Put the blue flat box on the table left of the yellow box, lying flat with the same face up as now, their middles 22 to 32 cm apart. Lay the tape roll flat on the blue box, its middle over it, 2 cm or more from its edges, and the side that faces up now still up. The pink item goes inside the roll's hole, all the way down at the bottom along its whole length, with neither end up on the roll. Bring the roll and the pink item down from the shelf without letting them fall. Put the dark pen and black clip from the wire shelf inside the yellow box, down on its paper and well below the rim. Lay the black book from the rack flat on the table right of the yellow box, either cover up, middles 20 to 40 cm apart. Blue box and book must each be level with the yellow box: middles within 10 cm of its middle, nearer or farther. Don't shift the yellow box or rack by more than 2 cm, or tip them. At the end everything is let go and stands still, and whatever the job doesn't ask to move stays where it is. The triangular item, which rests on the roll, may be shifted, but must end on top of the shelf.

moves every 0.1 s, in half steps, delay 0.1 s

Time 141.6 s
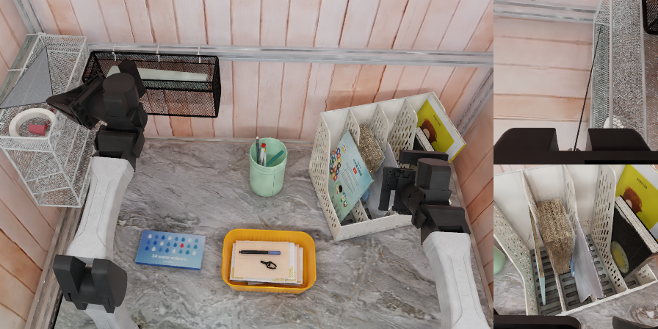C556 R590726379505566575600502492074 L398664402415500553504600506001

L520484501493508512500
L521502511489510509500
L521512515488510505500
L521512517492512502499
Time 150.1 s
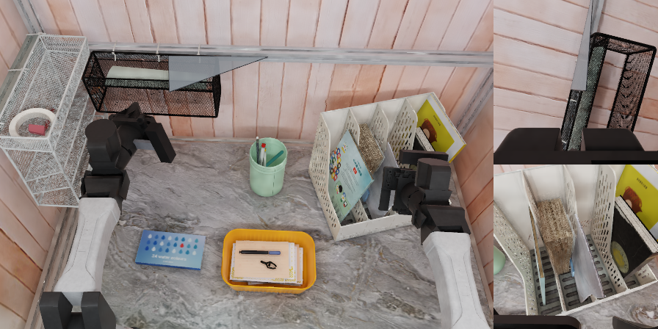C556 R590726379505566575600502492074 L429684417526511596533593481000

L382428441474450403500
L407440451476454399500
L423444459480458397500
L426454464482458399500
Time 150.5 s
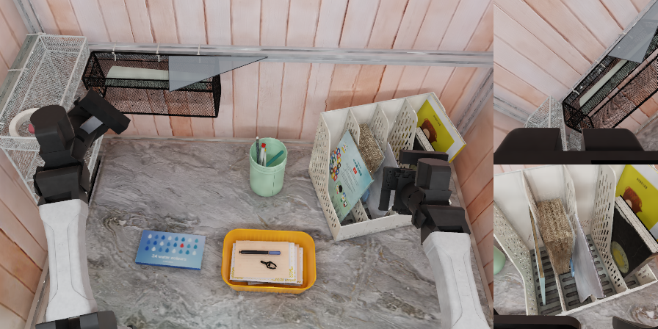C556 R590726379505566575600502492074 L411673405506520598575564483000

L424462465484458403500
L424474467491464414500
L424484471496470426500
L428498472496478438500
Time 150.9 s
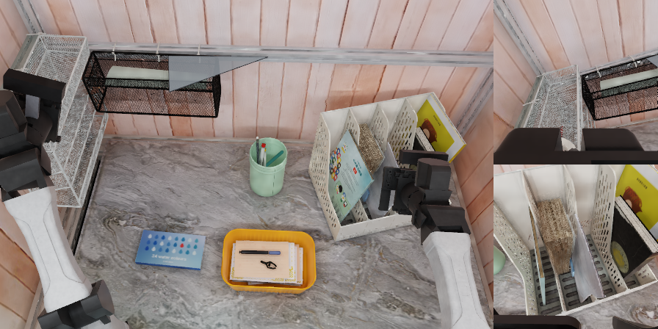C556 R590726379505566575600502492074 L396669396492529595597525501000

L430506476499484446500
L451508483500490460500
L471510486498496470500
L494502496501502482500
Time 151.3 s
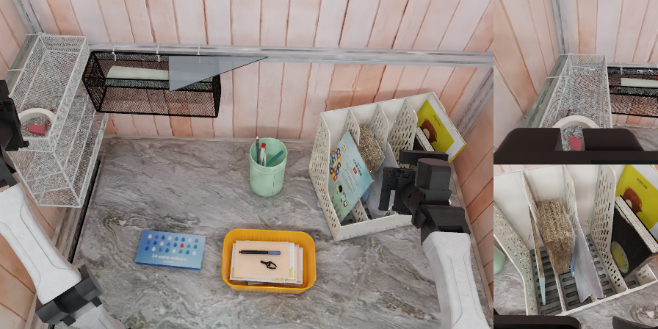C556 R590726379505566575600502492074 L385670390489534593599504511000

L500498504501502488500
L504496508502502492500
L501498510502500494500
L499502510
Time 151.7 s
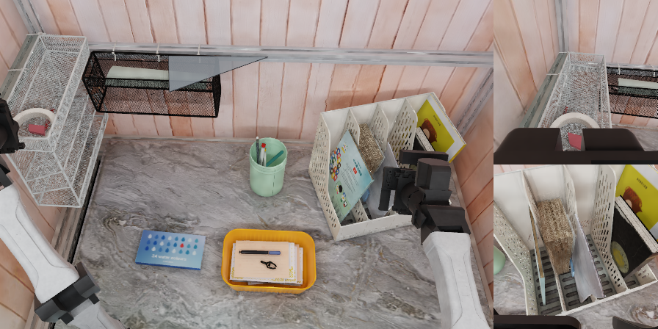C556 R590726379505566575600502492074 L386670390491533594600501509000

L498502508
L496502508
L498500508
L500500504
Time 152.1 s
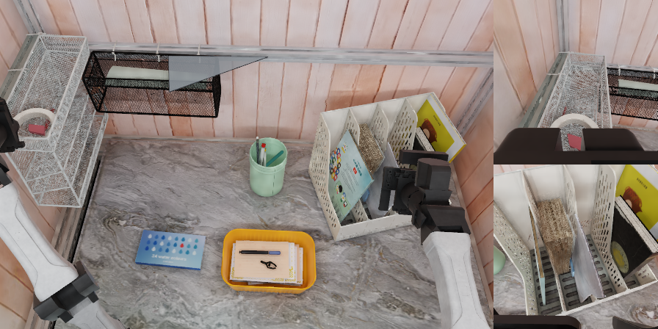C556 R590726379505566575600502492074 L385670391491534594599499510000

hold
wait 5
L499516516496502500500
L500534534492502498500
L501534558494504500500
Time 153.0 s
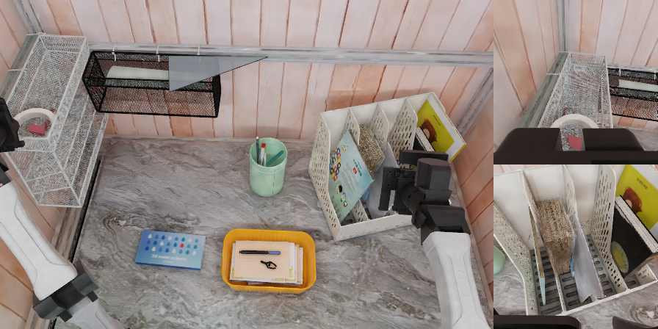C556 R590726379505566575600502492074 L385670392492533594600499509000

L500534574496506502500
L495544578494508504500
L492546573492508504500
L499542554490510505500
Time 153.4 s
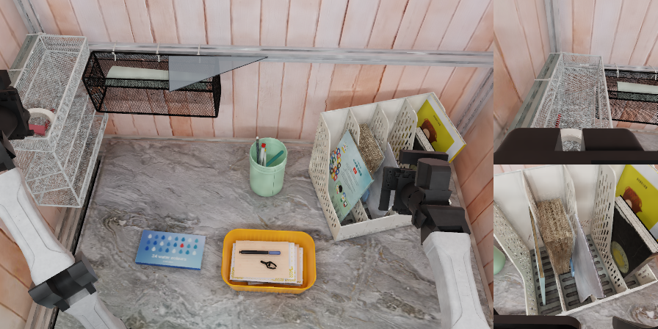C556 R590726379505566575600502492074 L385677405497536593600499503000

L508540538490514505500
L503538520488508505500
L499536512488504507500
L497528516492502504500
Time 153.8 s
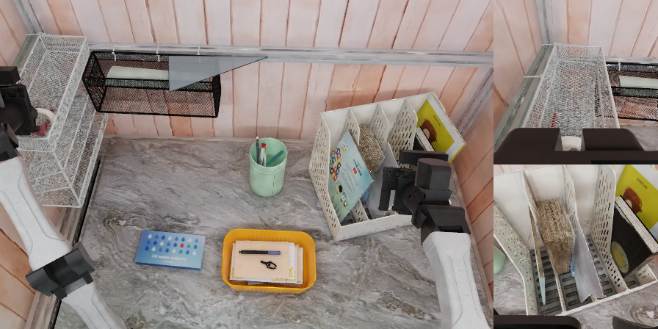C556 R590726379505566575600502492074 L386682408500540592600500500000

L499524522494500502500
L498538532492500498500
L497546542492500496500
L497538548498500498500
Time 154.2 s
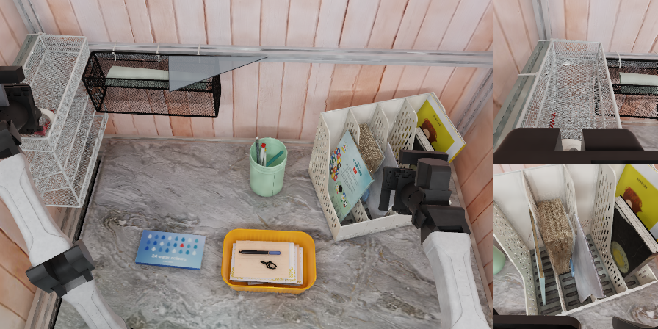C556 R590726379505566575600502492074 L386684412501541591600500499000

L499532552502498496500
L503532552500498494500
L505536550500498494500
L503536556502500494500
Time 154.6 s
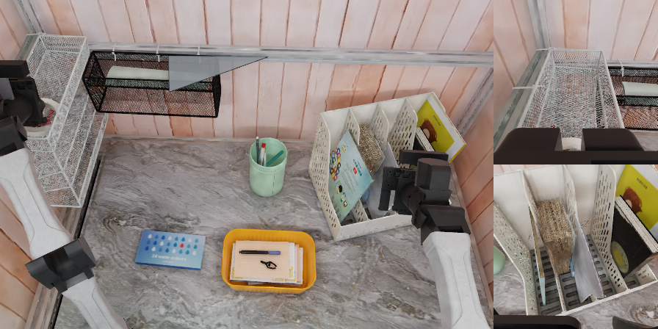C556 R590726379505566575600502492074 L386684419501535594600501499000

L503538554500500494500
L503528552502498494500
L503514554506498498500
L503508554508498498500
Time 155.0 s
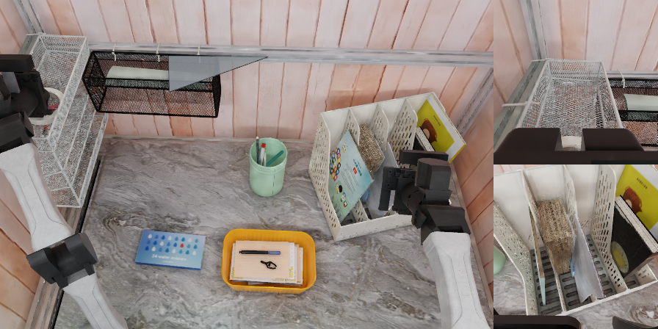C556 R590726379505566575600502492074 L387684428502529596600500498000

L503506552510500497500
L500492532512500495500
L499480512514502493500
L494466496514498493500
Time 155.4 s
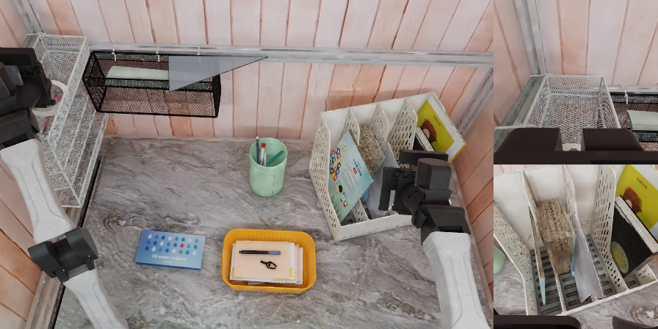C556 R590726379505566575600502492074 L386680434502520598600501498000

L493460486514494493500
L502458462506480496523
L510462439496466496523
L505452416492450498517
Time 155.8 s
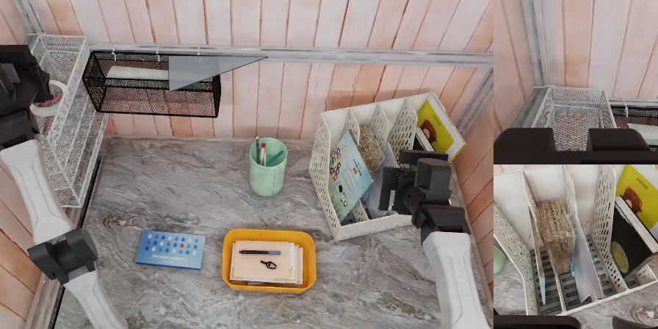C556 R590726379505566575600502492074 L386678431496518598600498505025

L500438408494440502500
L485474411488432499500
L465510420482426497500
L456518435484434495500
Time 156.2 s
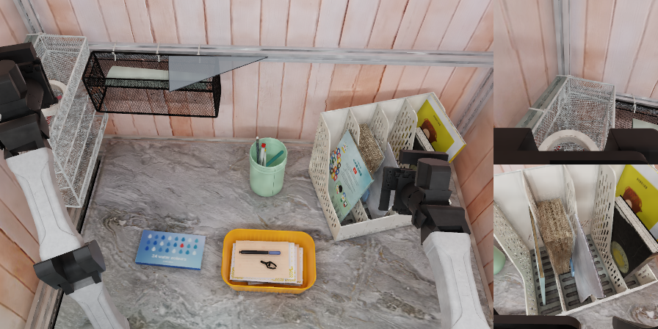C556 R590726379505566575600502492074 L387673418466527590593499536023

L455520449486444495500
L466508468494462498500
L477494485502478500500
L490502495500488500500
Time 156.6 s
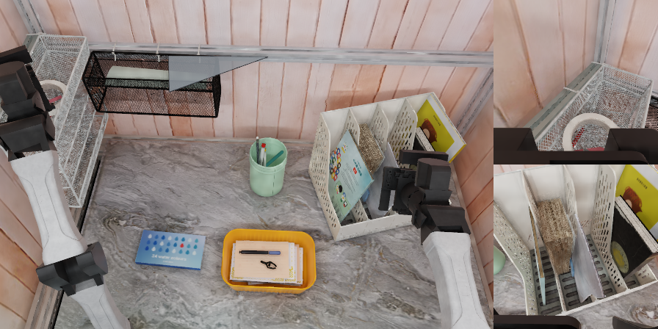C556 R590726379505566575600502492074 L382675413451532581586500551023

L496504498500494500500
L498504500
L500506500
L502508500
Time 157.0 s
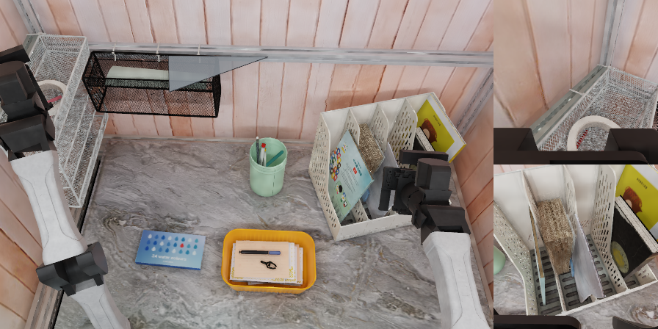C556 R590726379505566575600502492074 L381674413449530580584500554023

L504508500
L502506500
L502504500
hold
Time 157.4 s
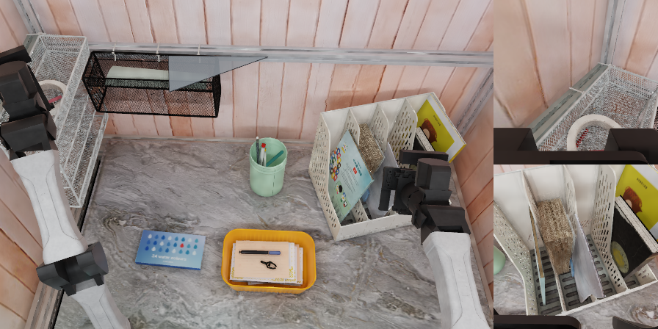C556 R590726379505566575600502492074 L382675413449531580584500554023

hold
L490512509496502500500
L481526519492504502500
L474532532492506504500
L468536542492506506500
L465536544492506506500
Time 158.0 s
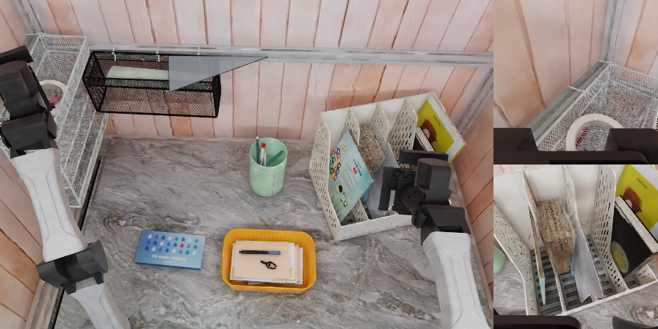C556 R590726379505566575600502492074 L380679417449533580585502553023

L462536540490506507500
L468530532492504504500
L475524522494504504500
L481530517494504498500
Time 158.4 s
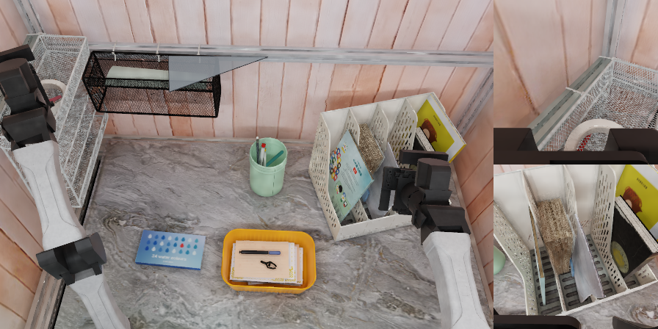C556 R590726379505566575600502492074 L377682420450534579585505552023

L481540517492502494500
L487530515494500496500
L493520510
L492522508
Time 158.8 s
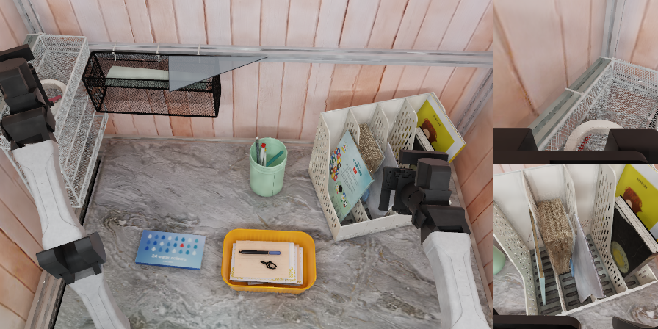C556 R590726379505566575600502492074 L377682420450535579585505552023

L493522510
L491522511
L491522511
L490522509
L489522509
L491522511
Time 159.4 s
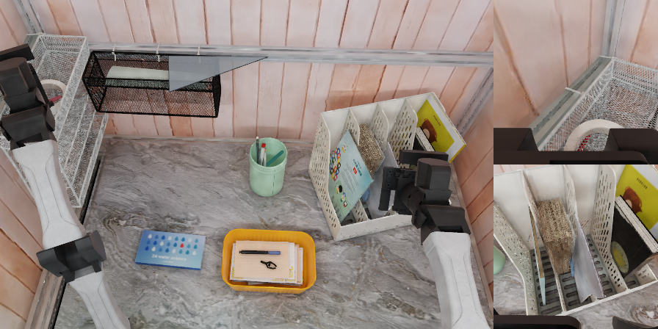C556 R590726379505566575600502492074 L377682420450535579585505552023

L495520510
L494520508
L494520506
L494520504496500500477
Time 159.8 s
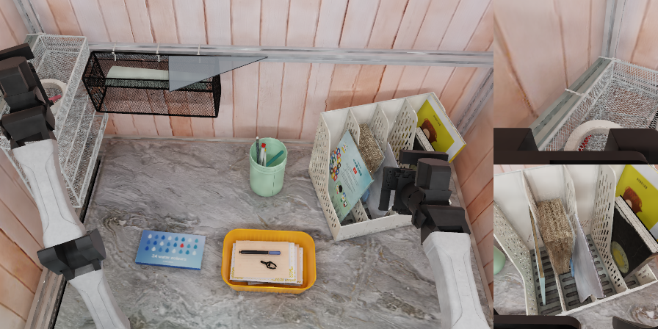C556 R590726379505566575600502492074 L377682421450534579585505552015

L496518504496500500477
L500520502494500498491
L508520498492502496500
L508520498494502496500
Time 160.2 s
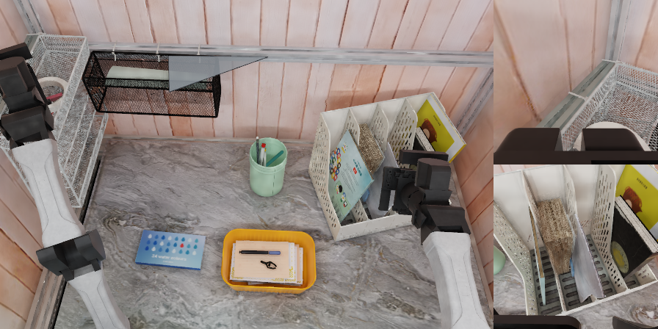C556 R590726379505566575600502492074 L375682422448533579585505553000

L506516500
L506520498494502496500
L506520500494502496500
L506520500494502496500
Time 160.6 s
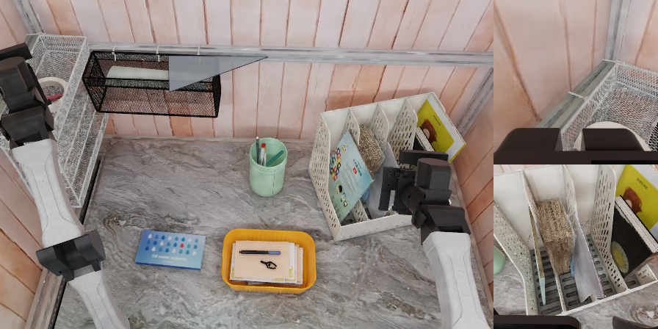C556 R590726379505566575600502492074 L375682422448533579585505553000

L506520500494502496500
L506520500494502496500
L508520500494502496500
L508520500494502496500
L506520500494502496500
L506514498494502500500
L506506496496502502500
L504492494500502504500
L500480492502500508500
L512466493508500506524
L524454493512500505524
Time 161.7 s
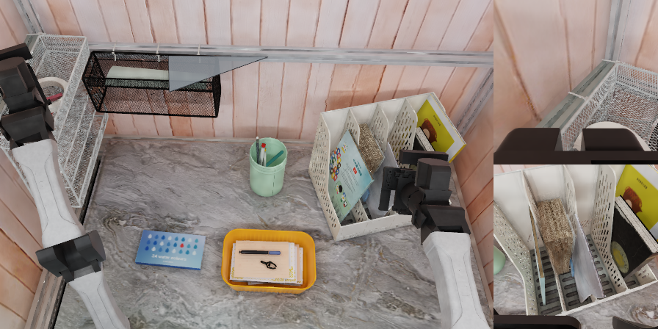C556 R590726379505566575600502492074 L375682422449533579585505553005

L516468495508500506518
L510480497504502504500
L506478496504500504500
L506470494506500506500
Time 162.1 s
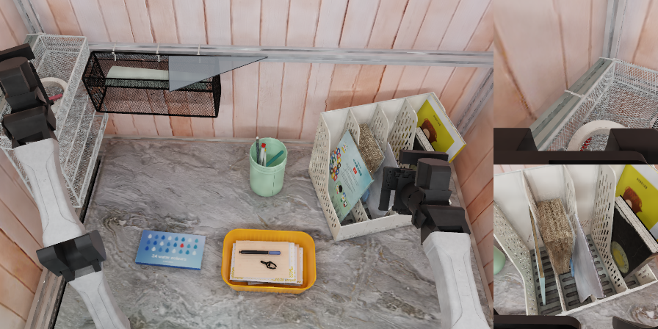C556 R590726379505566575600502492074 L376685422450536579585505552023

L506458494512500507500
L506456492512500507500
L507456490510500507500
L507452484510500507500
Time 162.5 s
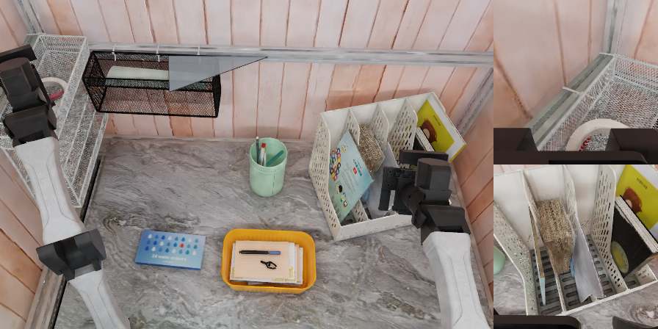C556 R590726379505566575600502492074 L376685424450535579585505552023

L507452486510500507500
L507454486510500507500
L507454486510500507500
L507460486508500506500
L505474488506500504500
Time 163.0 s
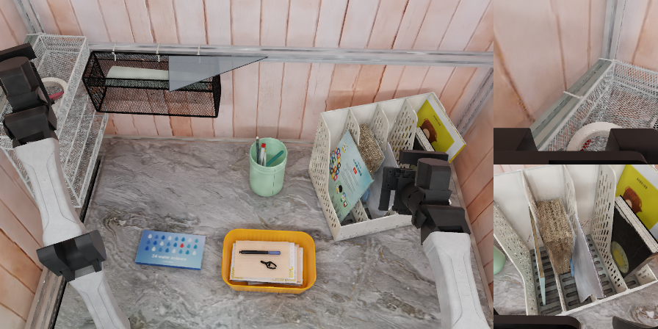C556 R590726379505566575600502492074 L377680422449530580585505552023

L502492498
L500506502
L498522506494500496500
L496526508492500496500
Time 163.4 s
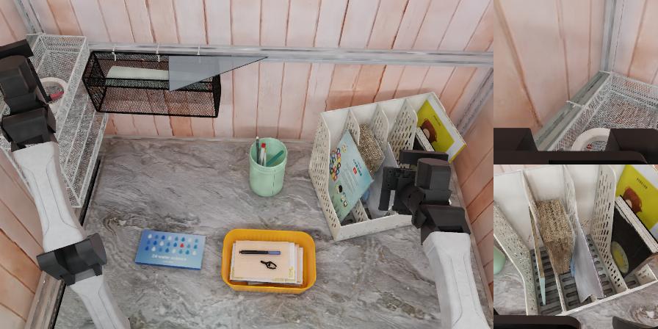C556 R590726379505566575600502492074 L377677421448528581585505553023

L497520510
L495512514
L497514512
L496512508
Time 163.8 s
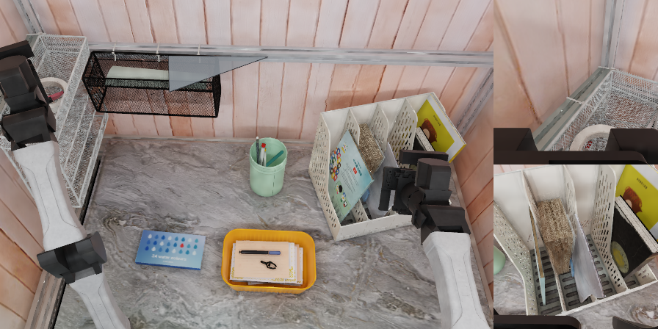C556 R590726379505566575600502492074 L377679421448530580585505552023

L498506504
hold
hold
hold
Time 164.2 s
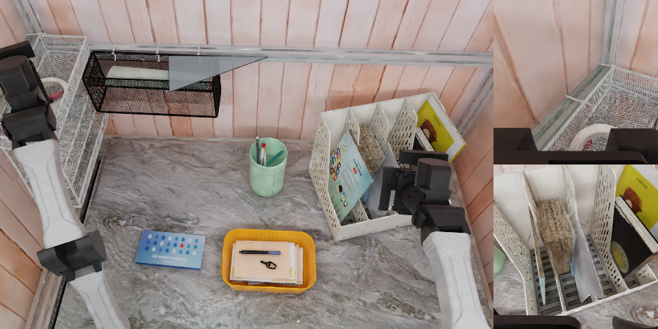C556 R590726379505566575600502492074 L377679422448530580585506552023

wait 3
L498520506496500498500
L495542512492500494500
L489550515490502493500
L485552513490502493500
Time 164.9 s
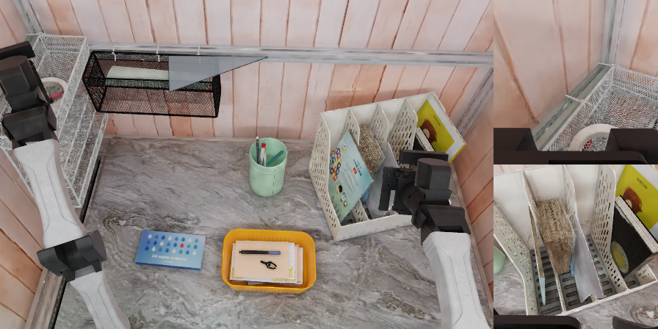C556 R590726379505566575600502492074 L376682423449532580585506552023

L487548511492502492500
L489546509492502492500
L494520502496500496500
L500496496502498498500
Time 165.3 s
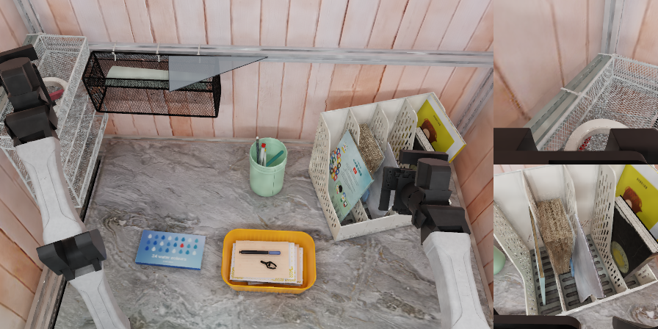C556 R590726379505566575600502492074 L376685424450535579586506551023

L500494496
L500494496
L498496496
L496496496
L496496496
L496496496
L498496496
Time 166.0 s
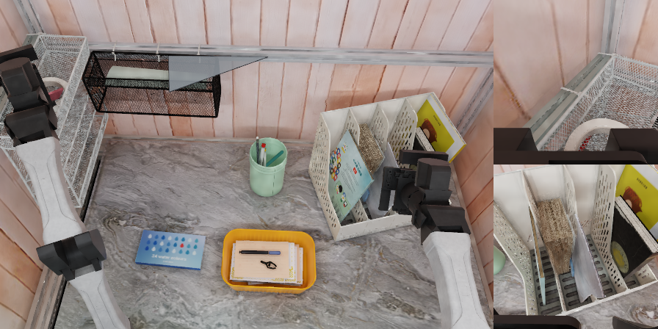C556 R590726379505566575600502492074 L376685424450535579585506552023

L498496498
L500496498
L500496498
hold
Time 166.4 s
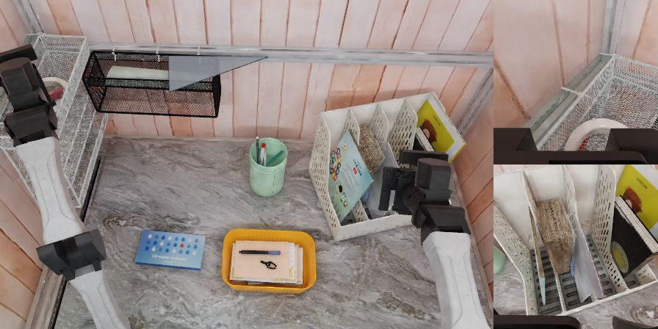C556 R590726379505566575600502492074 L376685424450535579585505552023

L500496498
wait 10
L500498498500500502476
L500498498500500502476
L506504500498504500483
L506504500498504500484
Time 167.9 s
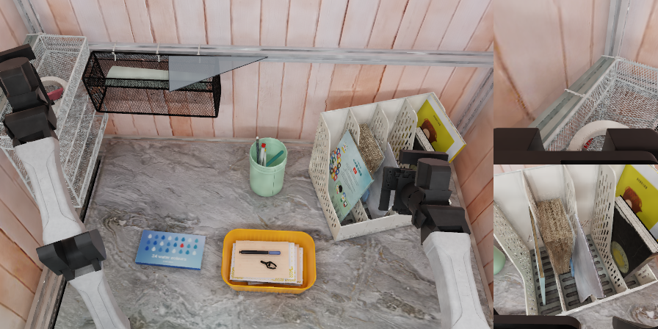C556 R590726379505566575600502492074 L376685424449534579585505553016

L506504500498502500484
L506504500
L504502500
hold
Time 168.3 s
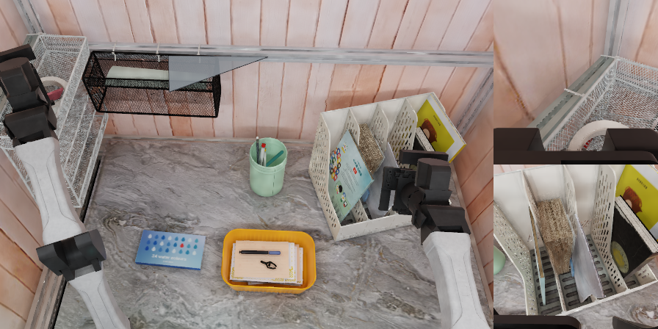C556 R590726379505566575600502492074 L376685424449534579585505553016

hold
L502490494500502502490
L501478490504502506490
L501466488506500508490
L501458488509498510490
L507438484515498511490
